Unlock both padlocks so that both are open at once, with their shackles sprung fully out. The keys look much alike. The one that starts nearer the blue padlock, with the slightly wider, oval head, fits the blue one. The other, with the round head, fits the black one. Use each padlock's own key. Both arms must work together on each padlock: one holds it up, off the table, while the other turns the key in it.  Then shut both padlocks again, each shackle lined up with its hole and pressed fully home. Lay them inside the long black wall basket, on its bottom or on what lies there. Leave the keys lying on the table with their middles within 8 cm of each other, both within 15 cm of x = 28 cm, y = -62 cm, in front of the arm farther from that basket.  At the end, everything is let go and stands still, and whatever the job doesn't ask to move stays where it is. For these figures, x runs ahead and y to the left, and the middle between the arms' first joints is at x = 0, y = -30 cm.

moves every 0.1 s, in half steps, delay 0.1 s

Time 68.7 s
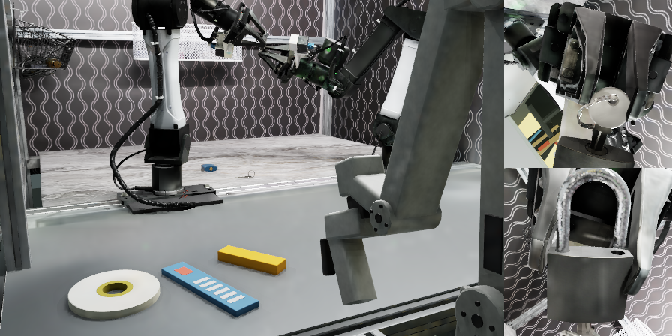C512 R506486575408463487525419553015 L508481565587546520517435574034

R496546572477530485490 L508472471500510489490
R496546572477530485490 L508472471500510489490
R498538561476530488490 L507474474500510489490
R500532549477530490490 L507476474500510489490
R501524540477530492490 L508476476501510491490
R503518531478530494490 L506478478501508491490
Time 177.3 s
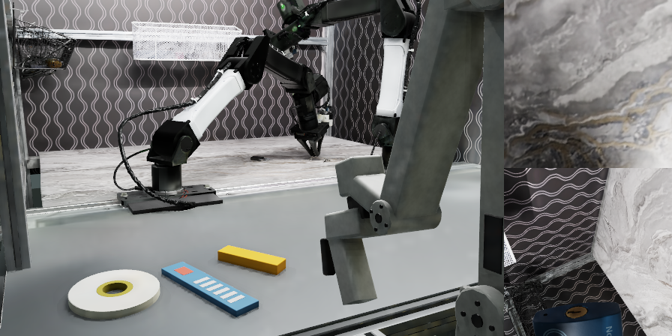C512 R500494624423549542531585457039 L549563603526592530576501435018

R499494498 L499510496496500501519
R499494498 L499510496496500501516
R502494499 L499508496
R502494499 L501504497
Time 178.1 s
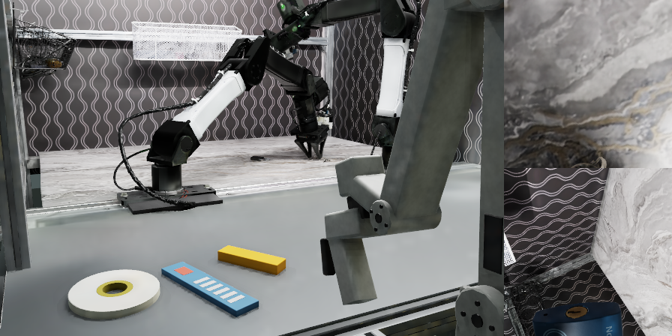C512 R500493624423549542531585457039 L549565603525592530576500435035

R499494498 L501496497
R499494498 L501476497
R500494500 L501456497
R502496499 L499430496502500499500
R502496499 L495416493
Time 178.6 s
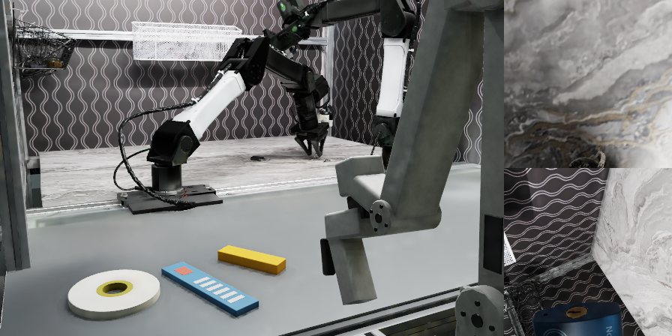C512 R500493624423549542531585458039 L549562603525592530576500435035

R502496499 L471420475508490499500
R502496499 L453412463518482497500
R501496497 L459418467520482496500
R501496497 L468402485532478488500
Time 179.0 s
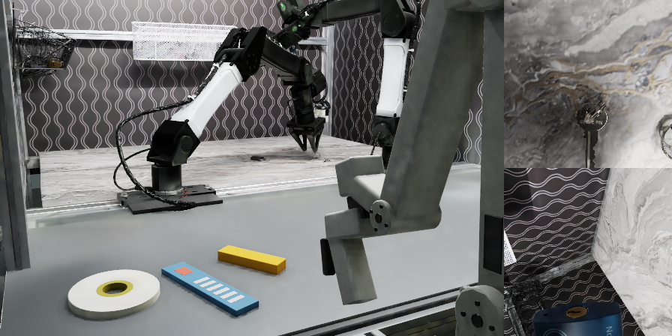C512 R500493624423549542531585458039 L543558597520594529578503438035

R501496497 L469402493540474482500
R501496497 L463426487534476487500
R501496497 L461420487537472484500
R501496497 L462412491542470481500
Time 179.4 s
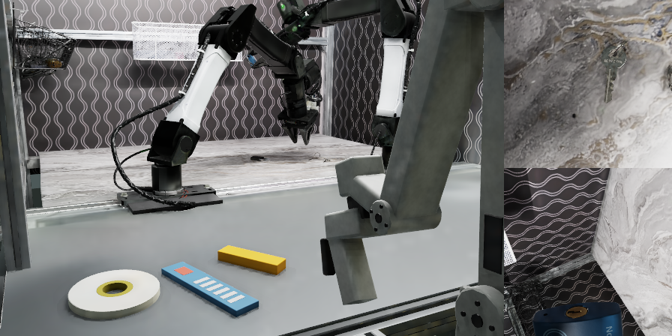C512 R500493624423549542531585458039 L536551591518589541584508447035

R502496499 L464424490535474484500
R502496499 L461416489538472481500
R502496499 L457414489541470478500
R501496497 L459430488533474481500
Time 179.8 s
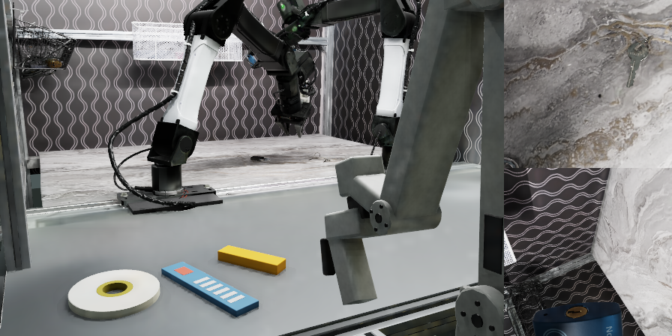C512 R500493624423549542531585458039 L530545586516583554590510458035

R501496497 L458424486534472478500
R501496497 L456420485539470474500
R501496497 L459434484531474479500
R502496499 L457428483534472476500
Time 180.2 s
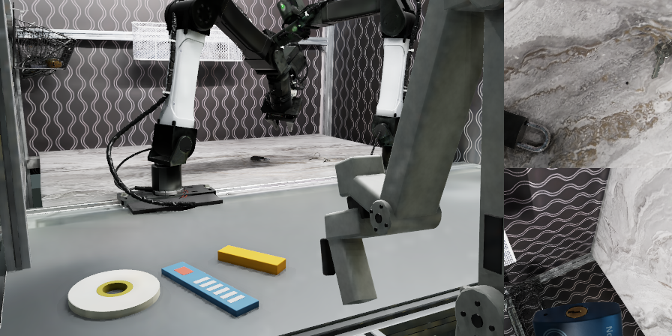C512 R500493624423549542531585458039 L522540581514575565595508470035

L453422484537470473500
L457440483531476479500
R492512473499492498490 L459438484530476478500
R483526446499484496490 L461436487529474476500
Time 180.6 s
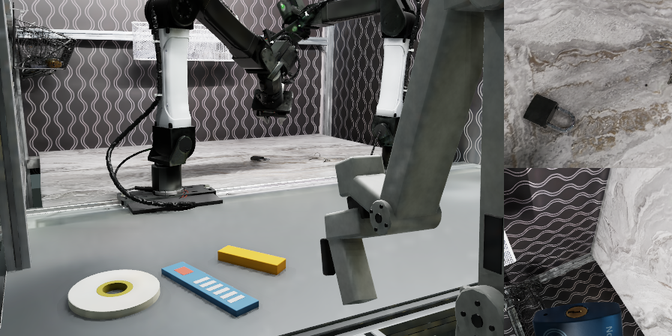C512 R500493624423549542531585458039 L516534576512566574598503481035

R480536433496482495490 L456444481528474478500
R477550419495478493490 L453440478529474476500
R477554419493478494490 L450440477530474473500
R477552425493478494490 L450444477528474474500
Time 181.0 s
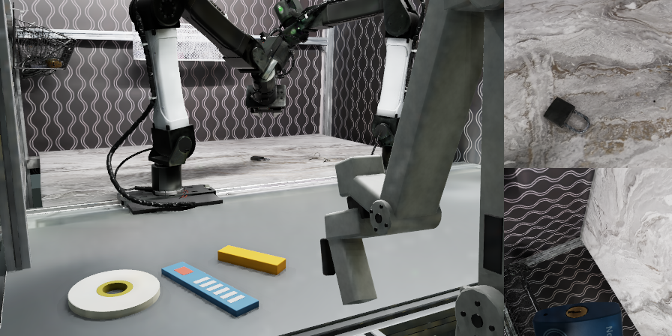C512 R497497615421550535536585461039 L510529572509557582600496491035

R476552423493478494490 L450444477528474474500
R478550421495478493490 L450444477528474472500
R480550422495478493490 L450448477527474475500
R480550422495476493490 L447450475526474473500
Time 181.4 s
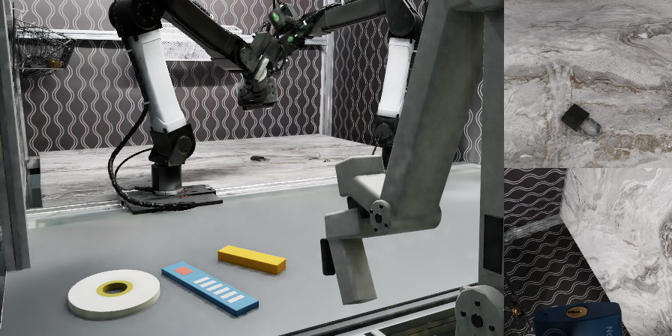C512 R493504604419553526543582463039 L504524567506547588599486500035

R480552422495478493490 L447450474526474473500
R481550424493478494490 L447456474524476473500
R479554420493478492490 L447456474524476473500
R481554424493478492490 L449458473524476473500
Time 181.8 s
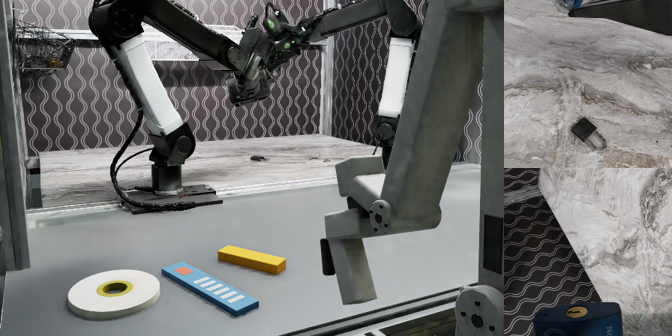C512 R489510592419556516549581467039 L497519563503538593596474508035

R482556426493478492490 L450462472522476474500
R490552446493484492490 L460470481516480481500
R494544468494490491490 L462476491515482483500
R499538486494496491490 L460482496515482483500
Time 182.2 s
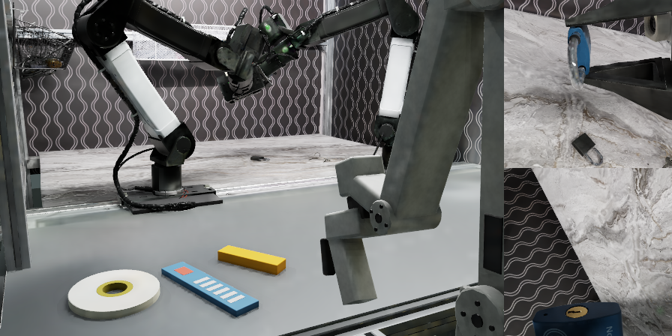C512 R486513583418556508552580471039 L492514559499530595592463513035

R500538489494496491490 L465490509512486487500
R500538489494496491490 L474490521509490490500
R502538489494496491490 L480492527508492493500
R502538489494496491490 L492496518505498496500
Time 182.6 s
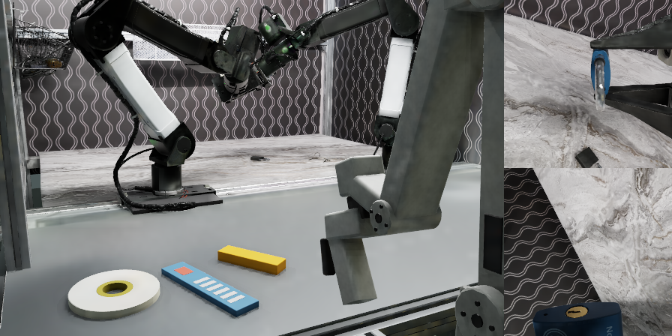C512 R486513583417556508552581471039 L488513560494526596589457517035

R502538489494496491490 L500500515
R502538489494496491490 L500500515
R502540489494496490490 L497502519
R502540489494496490490 L497502519
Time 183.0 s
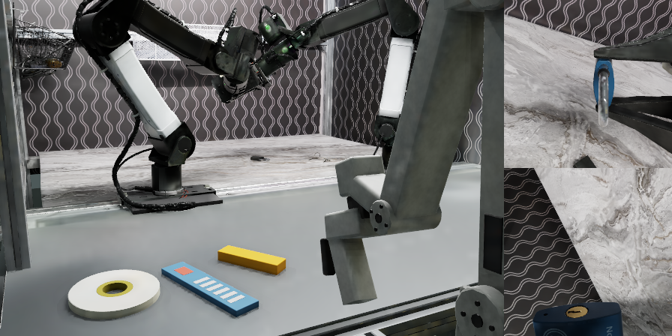C512 R486513583417556508552581472039 L487513563493526596588456518035

R502536489494496491490 L498502518
R504530488494498491490 L501502513
R505528490495498493490 L501500508
R505526490495498493490 L500496504
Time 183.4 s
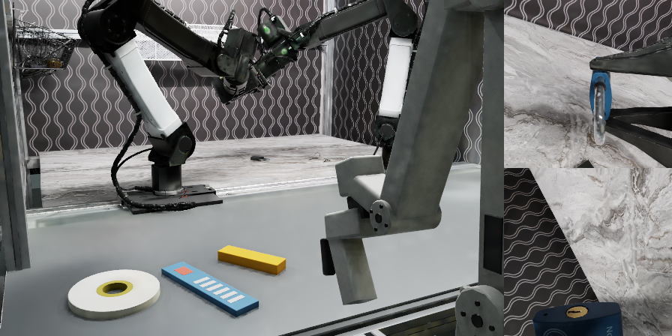C512 R486514583418557507553580471039 L487514566493526596588456518035

R505526490495498493490 L496496501
R503524490495498493490 L496498501
R503524492495498493490 L496498501
R503524490495498493490 L496498501
R503524490495498493490 L494498502
R503524490495498493490 L496498500
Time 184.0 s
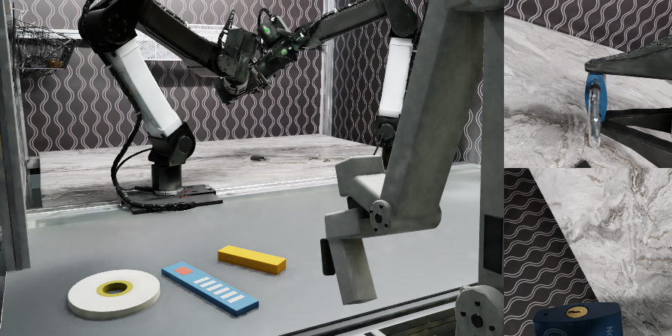C512 R486514583418557507553580471039 L488514566494526596588455518035

R503524490495498493490 L496498500
R503524490495498493490 L497496499
R503524492495498493490 L497496499
R504520494498498494490 L497496499
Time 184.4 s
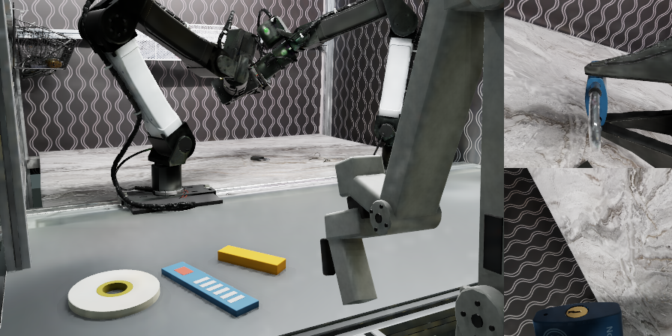C512 R486515582418557506554579471039 L487514566494526596588456518035

R505514496 L497496499
R503508497 L497496499
R503506497 L497496499
R502504499 L498494501
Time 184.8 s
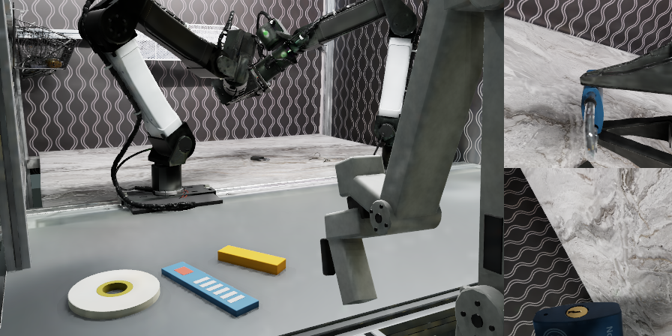C512 R486517582419559506555578471039 L487514566494525597588456517035

R504504499 L498494501
R502504499 L498496501
R502504499
R504504499
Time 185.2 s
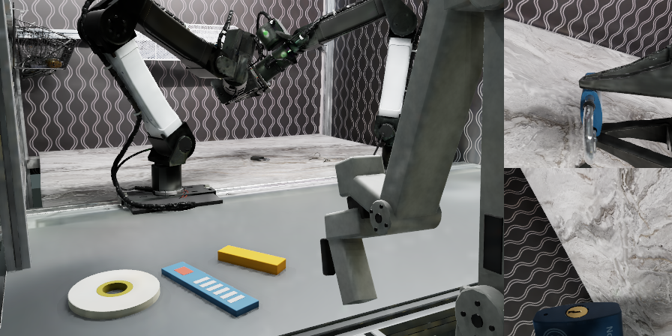C512 R486517582419559506555578471039 L487514566494525597588456517035

R502504499
R502504499
R502504499
R502504499
R502504499
R502504499 L501500508498502501500
R502504499 L502502516
R502504499 L502502523496504500500
R502502499 L508500527496506500500
L510496526497506497500
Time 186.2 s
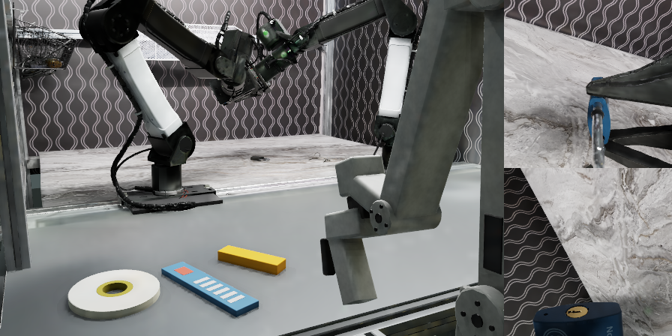C512 R486517582419559506555578471039 L486515568494526596588457518035

L515490526499506496500
L514484520500506496500
L514482520503504497500
L512482521503504497500
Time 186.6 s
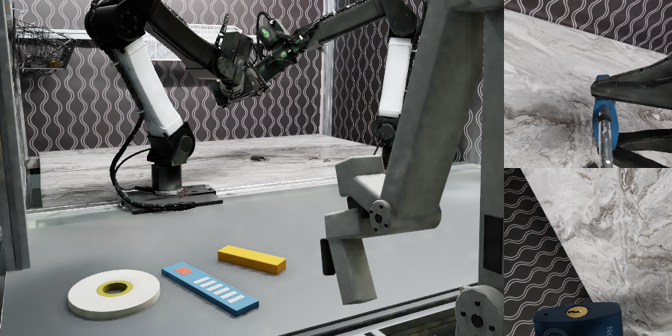C512 R486517582419559506555578471039 L486517570495529595589457517035

L512484525
L510482526505502496500
L512480521505502496500
L512478515505502496500
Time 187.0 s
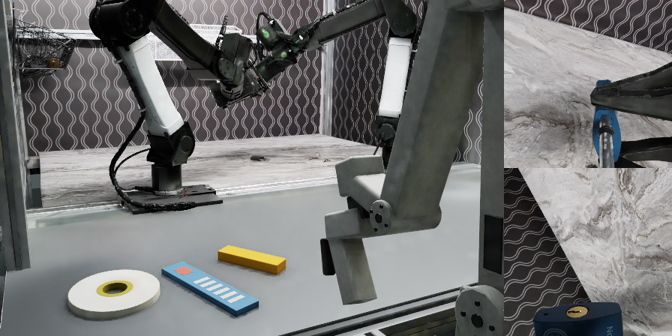C512 R486517582420559505555578471039 L486518573496530595589458517035

L511476511505502496500
L511476511505502496500
L508478510505500496500
L508476510505500496500
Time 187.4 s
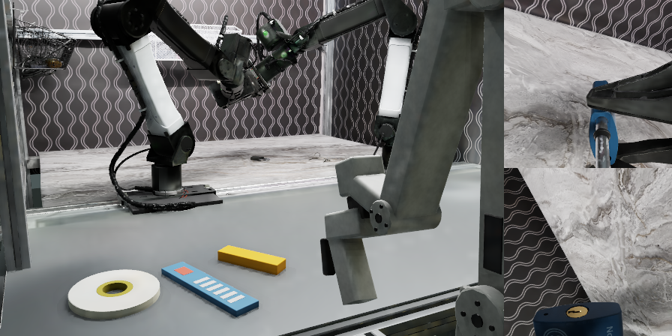C512 R486518582420559505556578471039 L486518573497530595589458517035

L508476510505500496500
L508478510505500496500
L508478510505500496500
L508478510505500496500
L508478510505500496500
L508478510
L507482508
L504490505
